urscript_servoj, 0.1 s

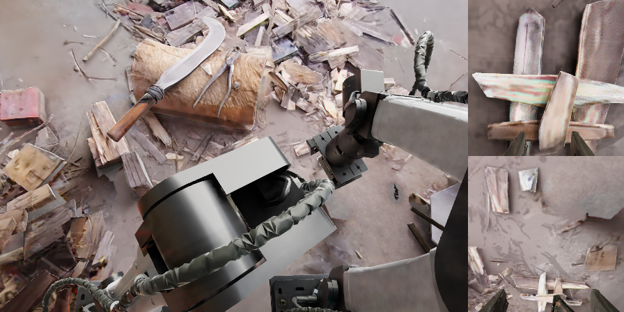R joints -8 96 45 -37 -3 57, 256 -198 154, 5 5 -100, -91 -41 -6, 69. L joints -60 123 40 -8 -14 -88, 159 -27 35, 20 13 -97, 46 -89 -2, 38. Camera 63 11 725, 36 -3 -93, -3 -100 2
servoj([-0.1446, 1.6784, 0.7842, -0.6399, -0.0518, 1.0012]) # right
rq_move(66) # right
servoj([-1.0534, 2.1393, 0.6943, -0.1344, -0.2391, -1.5327]) # left
rq_move(151) # left

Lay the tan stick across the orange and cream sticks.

rq_move(63) # right
servoj([-1.0519, 1.9638, 0.7051, -0.3161, -0.2324, -1.5311]) # left
rq_move(145) # left
